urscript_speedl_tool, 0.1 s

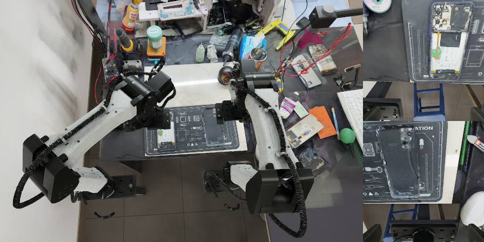R 173 712 244, 0 100 -2, 100 0 5, 93. L -111 716 222, -2 100 -3, 100 2 7, 93. Camera 864, -1 95 32, 100 1 0

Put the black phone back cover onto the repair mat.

speedl(in_tool([0.004, 0.002, 0.005, 0.00, 0.00, 0.00]), a=5) # right
rq_move(0) # right
speedl(in_tool([0.000, 0.000, 0.000, 0.00, 0.00, 0.00]), a=5) # left
rq_move(0) # left
